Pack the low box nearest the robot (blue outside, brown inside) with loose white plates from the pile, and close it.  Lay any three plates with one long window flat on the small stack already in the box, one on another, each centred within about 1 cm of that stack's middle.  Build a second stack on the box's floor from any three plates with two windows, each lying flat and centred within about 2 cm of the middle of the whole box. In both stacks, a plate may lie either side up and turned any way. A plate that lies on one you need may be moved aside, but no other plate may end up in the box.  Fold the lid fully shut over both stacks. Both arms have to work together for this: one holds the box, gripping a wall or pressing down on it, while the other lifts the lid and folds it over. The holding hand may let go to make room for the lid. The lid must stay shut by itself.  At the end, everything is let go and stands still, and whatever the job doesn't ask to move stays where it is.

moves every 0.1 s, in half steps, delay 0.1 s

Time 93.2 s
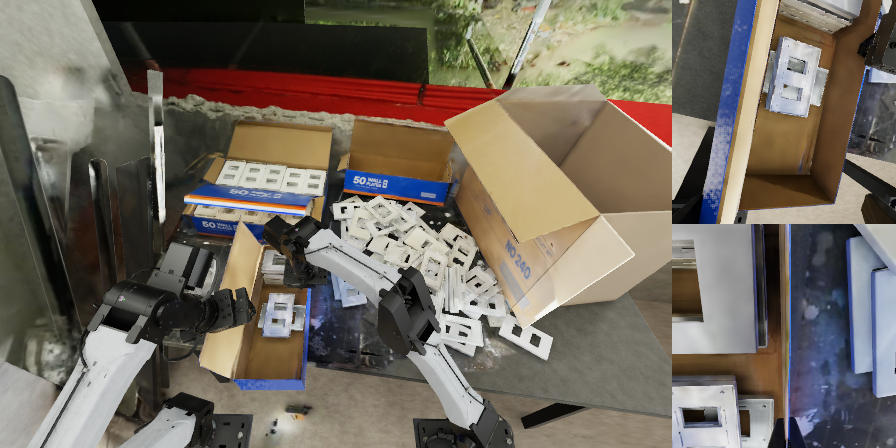C550 R490691358505597522600495498002 L457659319525591533594469514089

R498476502500498520540 L553486528509462529500
R494460505502496524530 L533490531512464521500
R491428515509496529506 L521488534517470513500
R485390517515494537500 L517486533518476504500
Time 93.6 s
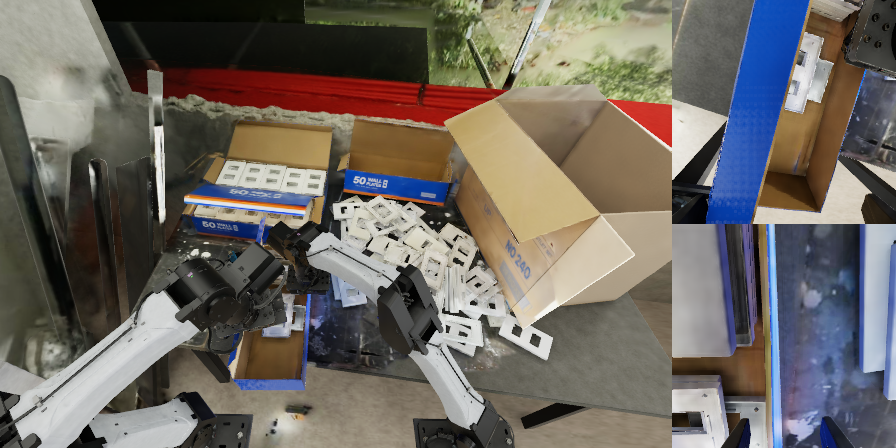C550 R491696356503599515600497498045 L467661320510595531596483522089

R483366516516494541500 L523488532518484502500
R510372505515492537500 L537498529516490503500
R540388497513492533500 L545508528514494503500
R563402488512492527500 L551512528512494503500
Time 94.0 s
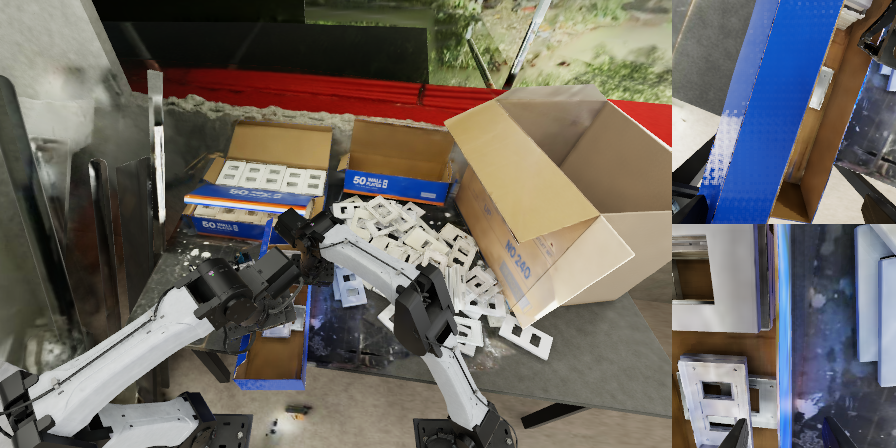C550 R494685355491598516600509499045 L471663320506595532596486525089

R569412490516492523500 L549522528512496505500
R568418492520490520500 L546530526510496505500
R568426492521488516500 L544536524510498505500
R546436498521488514500 L532528523510498505500
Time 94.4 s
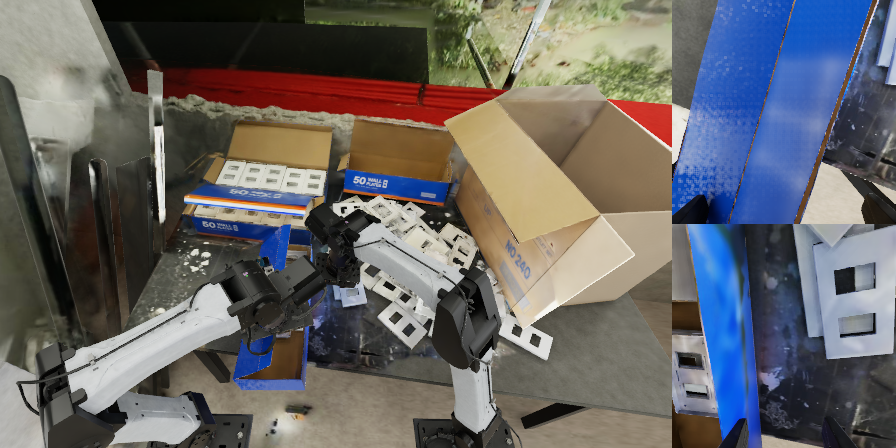C550 R508679352487598517599513499045 L478668321503595531596489524089

R548440500521488512500 L530534519506502503500
R556442497521488512500 L532538517504506502500
R574442492521490510500 L535548513500510502500
R556440497521490510500 L531538511500508502500
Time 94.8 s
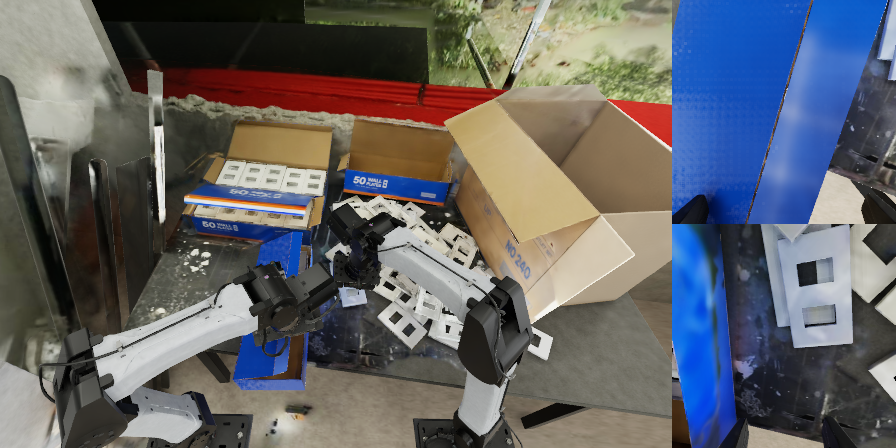C550 R518677350487597518599513502045 L482674322502596529597492522089

R554440495523490510500 L527538512502508500500
R560446493521488508500 L523538514502506498500
R555456491519490506500 L517534513504506498500
R532454499517492509500 L515538515502506498500
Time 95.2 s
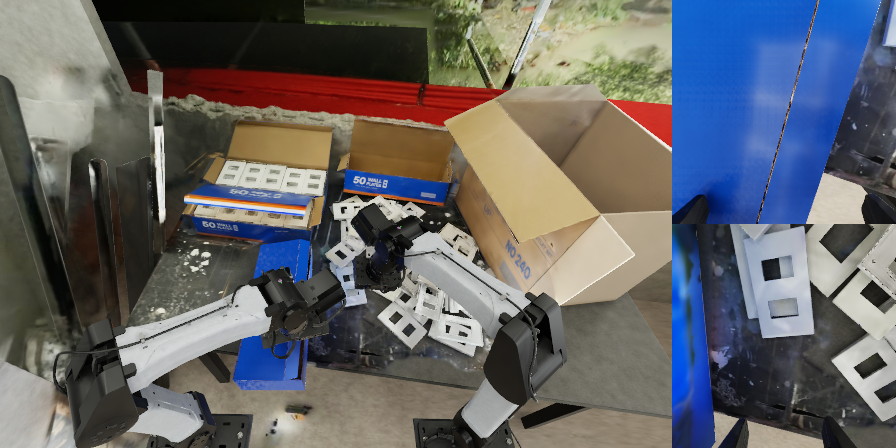C550 R529673348486597522599513504045 L484680322502597526598493520089

R508460501515490509500 L514542519
R500468500513492507500 L512538517
R500470500513494507500 L510530517
R500470500513496507500 L507486515506500495500
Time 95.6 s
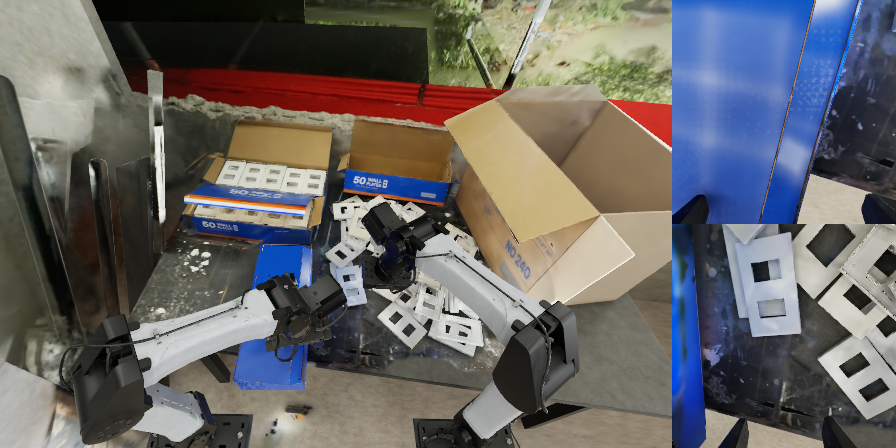C550 R530672348485596523599514506045 L485685321503597524598492517089

R500470500513496507500 L505456516508500495500
R500468502513496509500 L503448514508500495500
R498468502513496509500 L497440512510500495500
R498468502513496509500 L487444509508500499500
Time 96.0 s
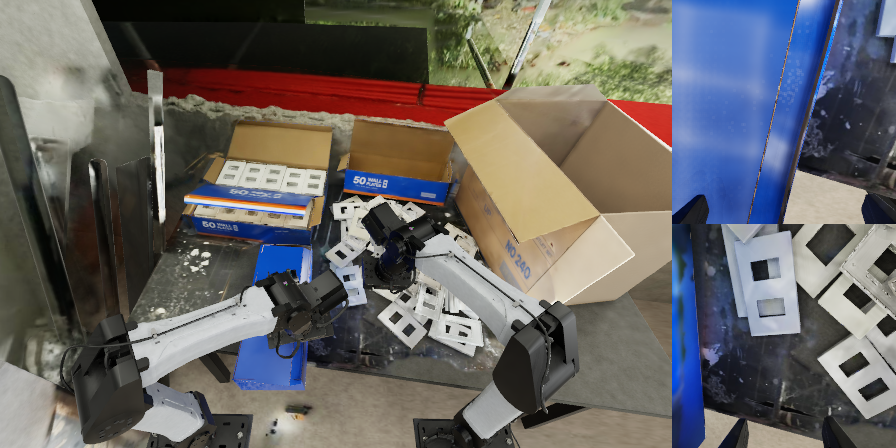C550 R530672348485596523599513506045 L487681322506597525598489517089

R498466502513496509500 L485444507508500499500
R498466502513496509500 L487450507506500499500
R498466502513496509500 L487458507506500501500
R498466502513496509500 L489462507506500501500
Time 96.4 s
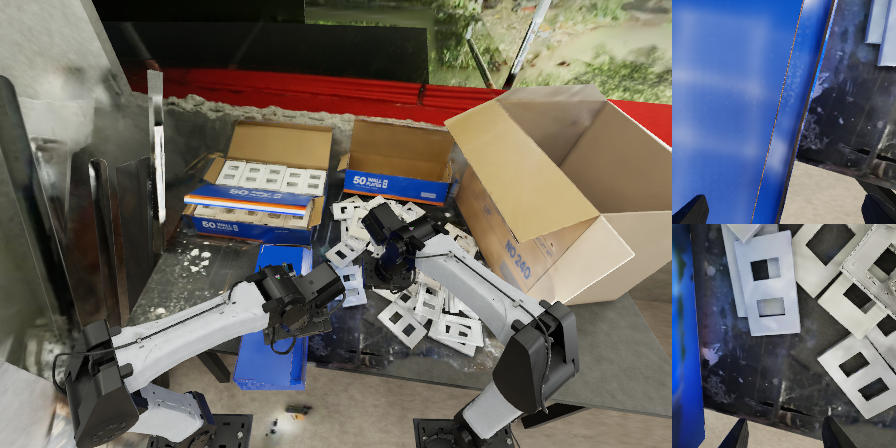C550 R530672348485596523599513506045 L486676322506597525598489518089

R498466502513496509500 L491466507508500499500
R498470502513496507500 L491466509508500499500
R498478504508498505500 L491464509508500499500
R499492506504498504500 L493464511508500499500
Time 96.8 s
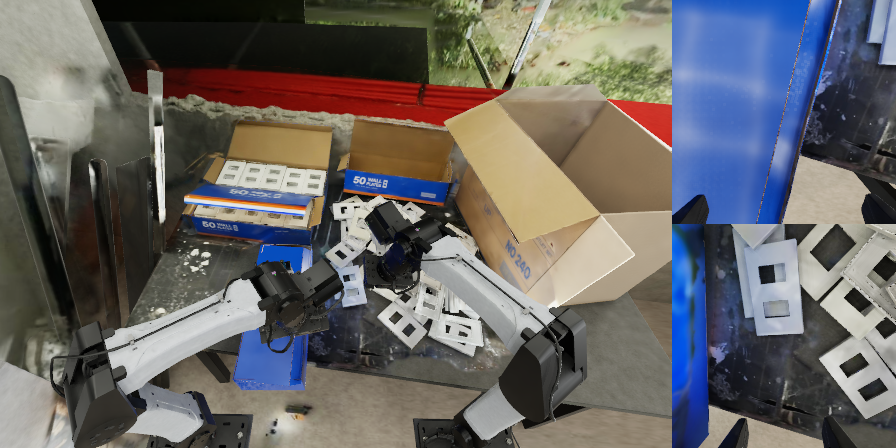C550 R530668348482595527598516509045 L484672322505597525598490518089

R499500506 L495472510508500497500
R499500506 L495478510508500499500
R498500504 L495482512508500499500
R498500504 L497482512508500497500
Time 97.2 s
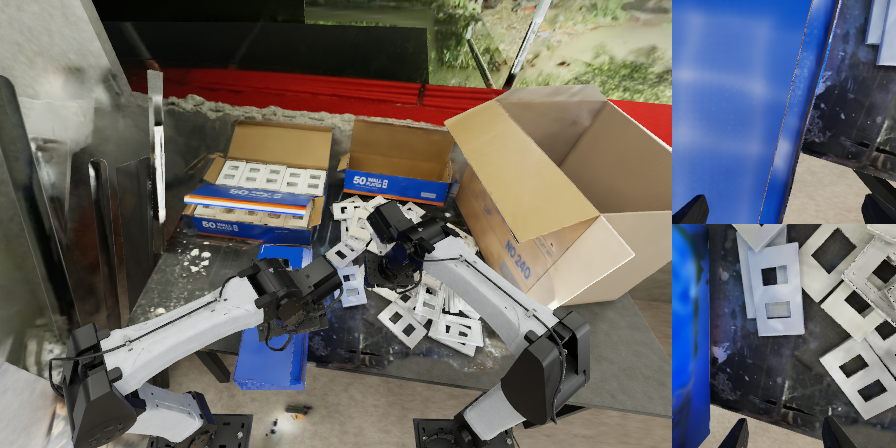C550 R530668348482594527598516509045 L484671321505597524598490518089

R498500504 L499482512510500497500
L501482512510500497500
L501482512510500497500
L501482512510500497500
L501482512510500497500
L501482512510500497500
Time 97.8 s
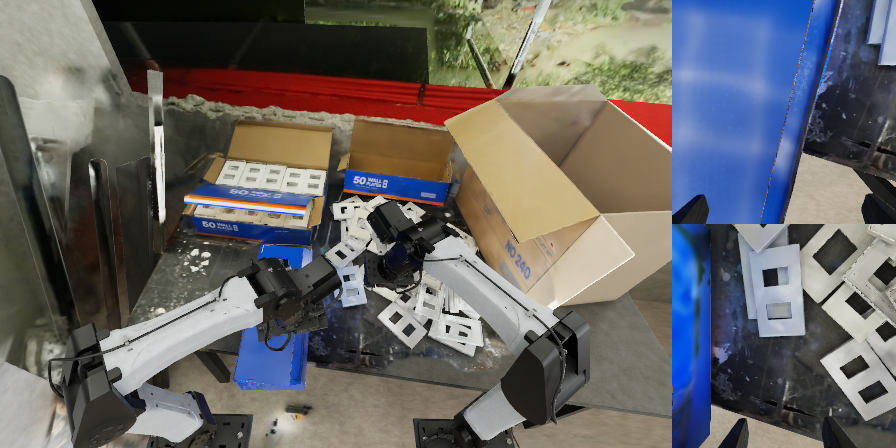C550 R530668348481594527598517509045 L483671321505597524598490518089

L501484512508500497500
L499488512508500499500
L497494508
L497498506
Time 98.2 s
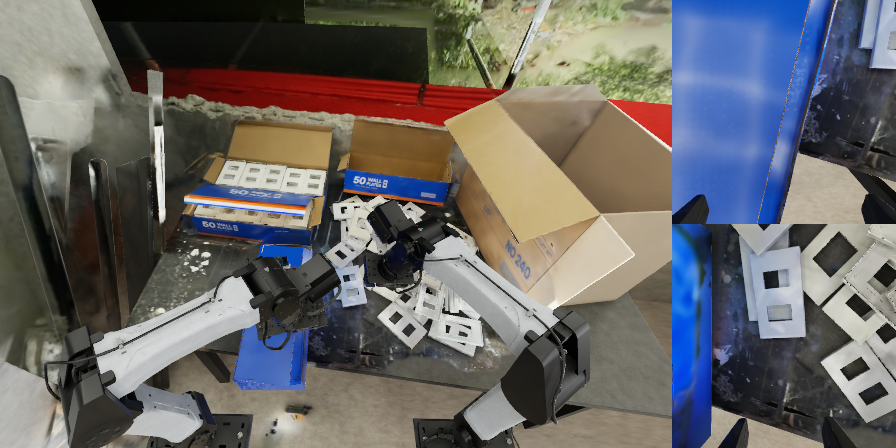C550 R530668348481594528598517509045 L484669322507596526598488517089

L497498506
L499498506
L499500506
L499500506
L499500506
L499500506
L499500506
L499500506
L500500504
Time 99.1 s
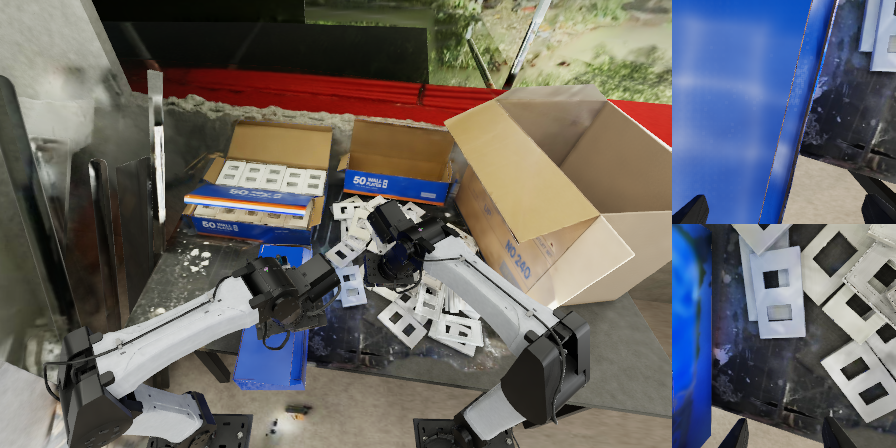C550 R530668348481594528598517509045 L483669322506596527598489517089

hold
hold
hold
hold
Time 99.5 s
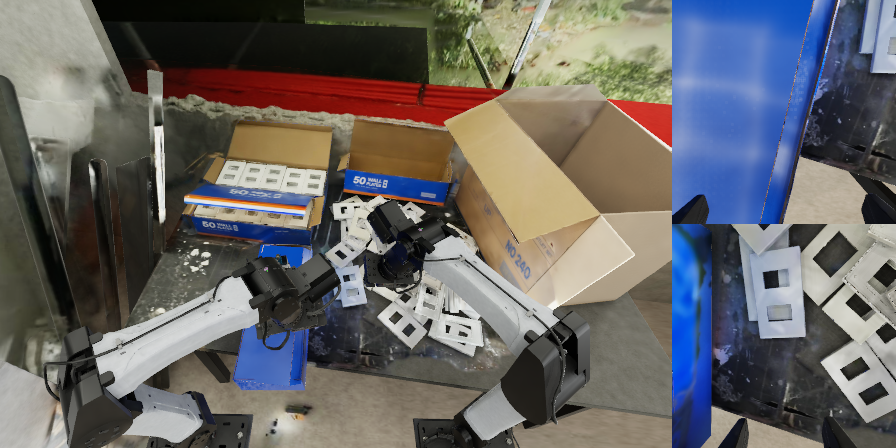C550 R530668348481594528598517509045 L483669323506596528598489517089

hold
hold
hold
hold
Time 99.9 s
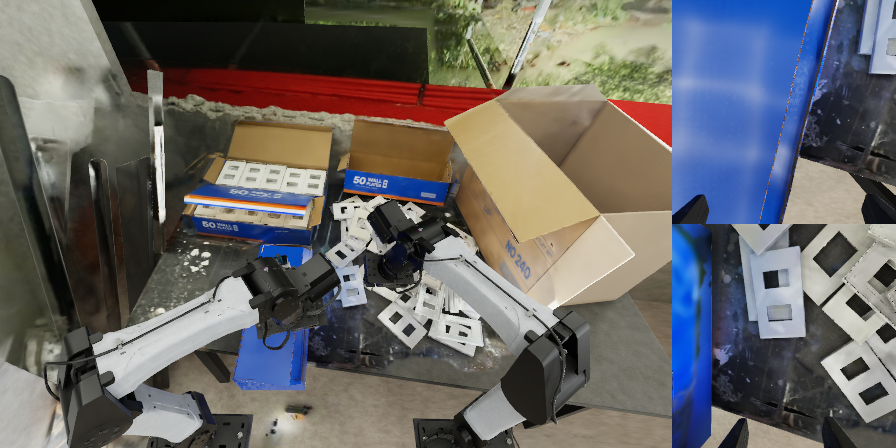C550 R530668348481594528598517509045 L483669323506596528598489517089

hold
hold
hold
hold
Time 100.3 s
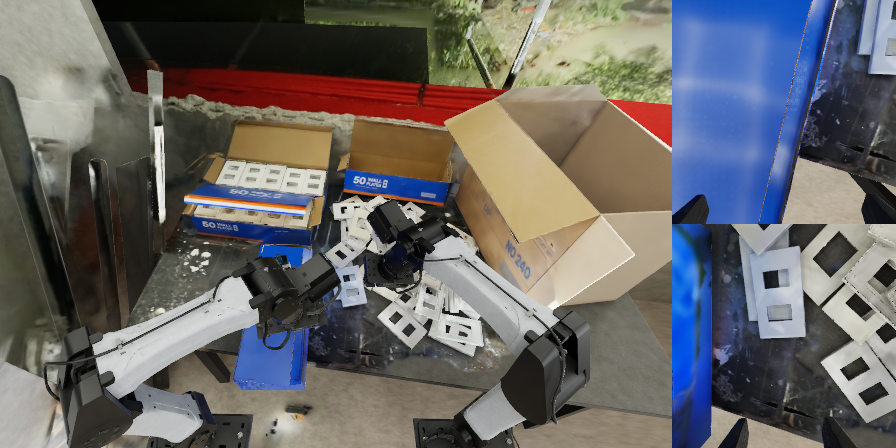C550 R530668348481594528598517509045 L483669323506596528598489517089

hold
hold
hold
hold
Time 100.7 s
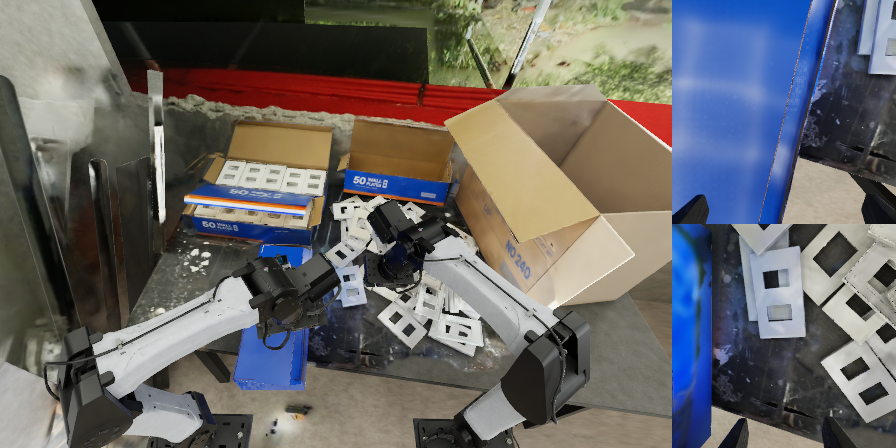C550 R530668348481594528598517509045 L483669323506596528598489517089

done
